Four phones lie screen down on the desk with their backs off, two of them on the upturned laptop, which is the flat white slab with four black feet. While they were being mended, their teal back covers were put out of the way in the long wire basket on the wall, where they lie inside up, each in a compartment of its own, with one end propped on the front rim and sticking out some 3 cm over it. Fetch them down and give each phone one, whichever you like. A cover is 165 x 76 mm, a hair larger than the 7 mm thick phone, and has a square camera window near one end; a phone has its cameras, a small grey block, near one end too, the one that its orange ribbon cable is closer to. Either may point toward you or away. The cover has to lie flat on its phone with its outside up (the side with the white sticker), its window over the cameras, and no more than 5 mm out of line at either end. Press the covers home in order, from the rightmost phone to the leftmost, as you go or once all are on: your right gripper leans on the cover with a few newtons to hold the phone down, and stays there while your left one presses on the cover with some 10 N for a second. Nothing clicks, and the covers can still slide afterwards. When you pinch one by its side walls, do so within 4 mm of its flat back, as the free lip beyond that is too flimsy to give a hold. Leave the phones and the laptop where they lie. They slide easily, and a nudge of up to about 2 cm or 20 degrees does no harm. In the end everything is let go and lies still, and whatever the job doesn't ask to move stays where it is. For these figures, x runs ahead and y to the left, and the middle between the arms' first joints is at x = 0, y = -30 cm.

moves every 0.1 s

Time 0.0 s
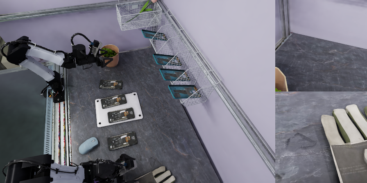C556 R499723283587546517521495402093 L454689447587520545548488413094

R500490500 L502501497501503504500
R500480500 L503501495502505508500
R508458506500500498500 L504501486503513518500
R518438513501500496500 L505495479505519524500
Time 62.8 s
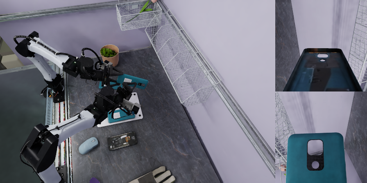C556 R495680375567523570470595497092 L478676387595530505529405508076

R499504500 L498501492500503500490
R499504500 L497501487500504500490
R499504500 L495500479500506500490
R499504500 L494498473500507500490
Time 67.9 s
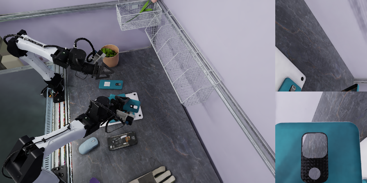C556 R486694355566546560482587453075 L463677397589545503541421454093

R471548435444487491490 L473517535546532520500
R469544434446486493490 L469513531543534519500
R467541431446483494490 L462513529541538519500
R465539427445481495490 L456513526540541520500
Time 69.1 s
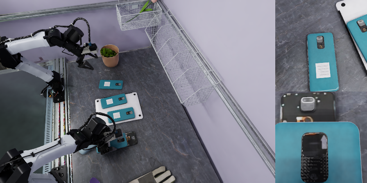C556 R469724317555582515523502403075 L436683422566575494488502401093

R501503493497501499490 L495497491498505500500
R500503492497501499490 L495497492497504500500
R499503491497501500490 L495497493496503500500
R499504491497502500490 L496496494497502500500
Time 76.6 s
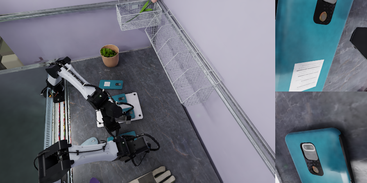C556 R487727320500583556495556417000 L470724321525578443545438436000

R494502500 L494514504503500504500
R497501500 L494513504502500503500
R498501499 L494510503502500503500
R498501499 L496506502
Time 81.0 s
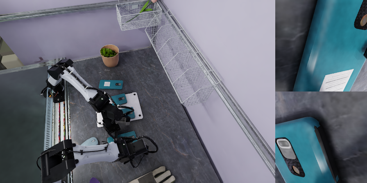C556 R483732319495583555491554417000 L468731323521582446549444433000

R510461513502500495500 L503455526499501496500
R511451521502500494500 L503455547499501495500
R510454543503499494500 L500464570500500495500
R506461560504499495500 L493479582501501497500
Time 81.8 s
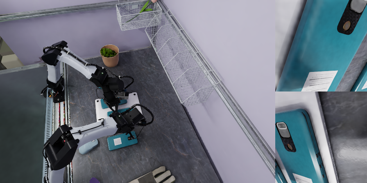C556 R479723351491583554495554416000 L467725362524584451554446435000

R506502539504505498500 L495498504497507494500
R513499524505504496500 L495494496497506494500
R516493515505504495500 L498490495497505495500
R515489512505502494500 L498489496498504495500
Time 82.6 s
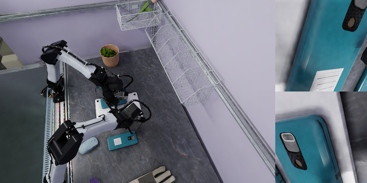C556 R480727357493583556492555417000 L465725362525582448548443434000

R509489508504500496500 L500495498
R507491506503500497500
R504494504
R501497502
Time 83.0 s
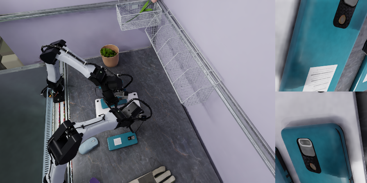C556 R482725359496582558494557418000 L466724362525581447547442434000

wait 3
R499502500
R500504500
R499509499 L500503500
R498514498499500501500 L500505500
R495521494496500503500 L499509501
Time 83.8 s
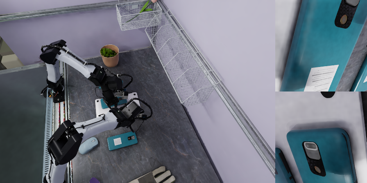C556 R482724360497581559494559419000 L465725362525581447547442434000

R491528489493501505500 L499512501501500502500
R487534483490501507500 L495518504503499504500
R485536479488502508500 L492523506504499507500
R486531480489501507500 L479539514509498513500
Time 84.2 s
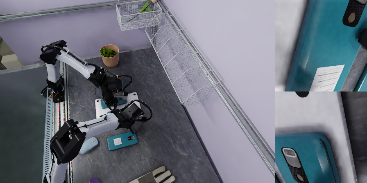C556 R482729358496583556493556417000 L464726362525581447548442434000

R486528481490501507500 L468553521513497519500
R486528481490501507500 L461559525515497522500
R485529481489501507500 L459559526516497524500
R485529481489501507500 L458559526516497524500
R485529481489501507500 L457560527517497525500
R486528480489501507500 L457560527517497525500
R486528480489501507500 L457560527517497524500
R487527481490501506500 L457560527517497524500
R487527482490501506500 L457560527517497524500
R487527482490501506500 L457560527517497524500
R486527482490501506500 L457560527517497524500
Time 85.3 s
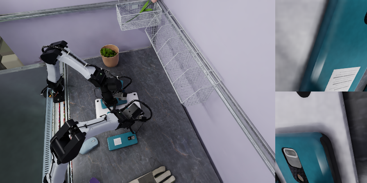C556 R482729359496582557493556418000 L463729363523583448549445433000

R486527482490501506500 L457560527517497524500
R487527482490501507500 L457560527517497524500
R487526482490501507500 L459558526516497524500
R487526482490501507500 L461556525515497523500
R487526483490501507500 L474541517511498516500
R487525483490501506500 L486526510507499510500
R490516488494501504500 L498507503502499504500
R494507494497500503500 L509487496498500497500
R497492498500500501500 L510474497498500497500
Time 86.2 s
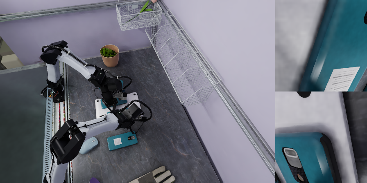C556 R482729359496582557493556418000 L463729363523583448549445433000

R499477503503499499500 L511462499498500496500
R495466507503499499500 L511460517499500496500
R492455510503499499500 L509466534
R478455525504499499500 L504485559502499500500
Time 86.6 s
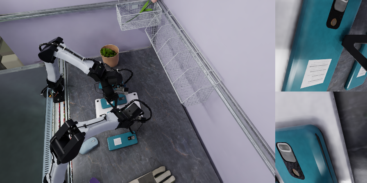C556 R480728358493584553490553415000 L467718368527580447547441434000

R464455542507498497500 L501500575504499502500
R447462555508498497500 L496511564503501502500
R440467560509499497500 L494516548502504501500
R451478550510501497500 L493517522501505501500
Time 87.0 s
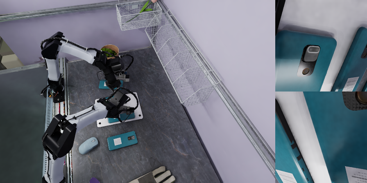C556 R460726372489585551494551414000 L468719390531582451549443435000

R464485540511503498500 L491520505500506502500
R485486528511504497500 L493518498499504503500
R501484521511504496500 L496514498499503503500
R506482516510503496500 L499511499499502503500
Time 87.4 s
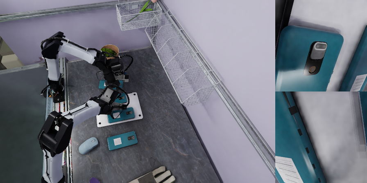C556 R452729377489584553492553415000 L466721391529582450547442433000

R506482512509502496500 L499511499499501503500
R505481510508501497500 L499511499500501504500
R504481509507500497500 L499511499500500504500
R503481508506500497500 L499509500500500503500
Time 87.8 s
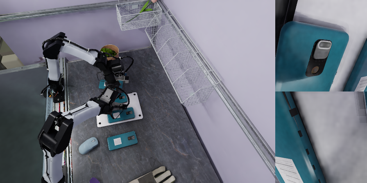C556 R453729378491583555491554417000 L466723390527582450547443433000

R503482508506500497500 L500503500
R503482508506500497500
R502482507506499497500
R501484506505499498500
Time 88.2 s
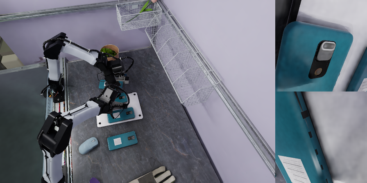C556 R454727379493582557492557418000 L466724390526582450548444433000

R500488505504499499500
R499494503
hold
hold
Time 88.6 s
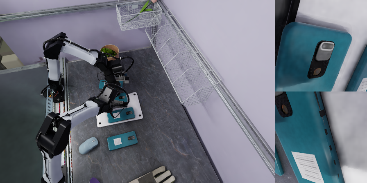C556 R455725380494580559493559420000 L466724390526582450548444433000

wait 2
R499503501
R499505501
R499510500 L500502500
R498515498498500501500 L501504500
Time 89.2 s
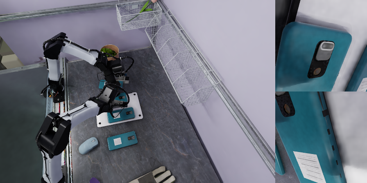C556 R455725380494580560493560420000 L466724390526582450548444433000

R496524492494500502500 L500508500
R495530487491500503500 L499513501
R493538481488501504500 L494520503502500504500
R491546475484501505500 L488526505503499507500
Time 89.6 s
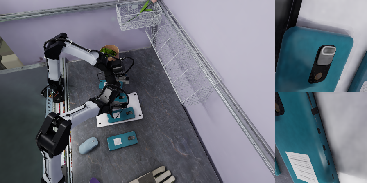C556 R454727379493581558492558419000 L466726391526582450548444433000

R492544476485501505500 L476536509506499513500
R493538480487501504500 L467543513509498517500
R494532484489501503500 L463543514510498518500
R495532484489501503500 L458548516511498521500
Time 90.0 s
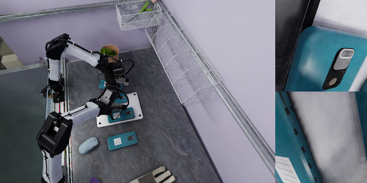C556 R453729377492583556491555417000 L465729391524584450550446433000

R495532484489501503500 L457548516511498521500
R495532484489501503500 L457548516511498521500
R495532484489501503500 L457548516511498521500
R495531484489501503500 L457548516511498521500
R495530484489501503500 L457548516511498521500
R495530484490501503500 L457548516511498521500
R495530485490501503500 L457548516511498521500
R495530485490501503500 L457548516511498521500
R495530484490501503500 L457548516511498521500
R495530484490501503500 L457548516511498521500
R495530484489501503500 L460545515511498520500
R495530484489501503500 L463542514510498518500
R495528486490501503500 L476527509506499511500
R496526488492501503500 L489512504503499504500
R499513496496500501500 L497494501501500500500
R502500504501500499500 L505477498498501495500
R503485507503499499500 L505467502499500495500
R504470512506499498500 L505457506499500495500
R504460520506499498500 L500462526501500495500
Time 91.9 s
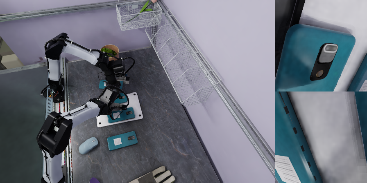C556 R453728378491583555491555417000 L467723391525583450549445433000

R504452528507499497500 L494473545502501496500
R499458550508499497500 L485492568503500499500
R493474565506500498500 L478503579503501500500
R484496577505501500500 L476512567502503500500
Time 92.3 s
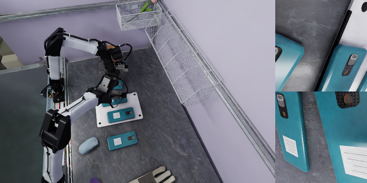C556 R452717394493579562496561421000 L465719414530584454551446434000

R478510579503502502500 L478520552501505500500
R479516566503503502500 L484523525500506501500
R484515554504503501500 L489521507499506500500
R494511531504504501500 L493513498499505500500
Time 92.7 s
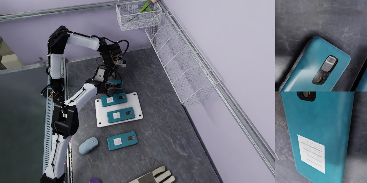C556 R443725414491578562496562421000 L461724425529585455551447432000

R502506518504504500500 L494509497499504500500
R507497511505503500500 L495507496499503500500
R509491511506502499500 L495507497
R509491510506502499500 L495507497
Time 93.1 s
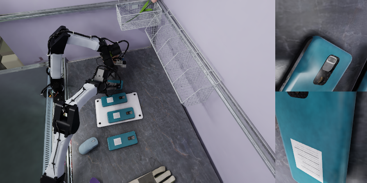C556 R442729416491579561494561421000 L461725425528585455549447431000

R508492509505502499500 L495507497
R507492509505502499500 L495505497
R507492508505501499500 L497504498
R506493507504501499500 L499502499
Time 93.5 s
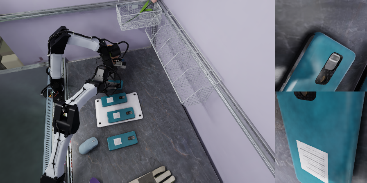C556 R442728417492577563494563422000 L460726424527584454548446431000

R504494506503500499500
R504496504
R503496503
R502497501
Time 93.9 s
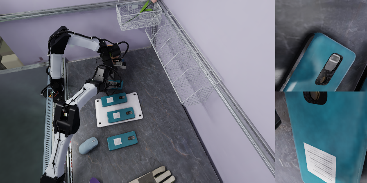C556 R443727418493576564494564423000 L460726424527584453548446431000

R501498500
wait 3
R500501500
R500503500
R500508499 L499502500
R500513498499500500500 L500504500
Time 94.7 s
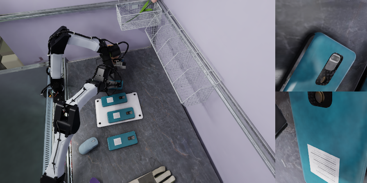C556 R443727419493575565494565424000 L460727424527584453548446431000

R498525491495501501500 L499508500
R496538484490501503500 L500511501500499501500
R494550476485501504500 L496514502501499503500
R493556471482501504500 L493516503502499505500
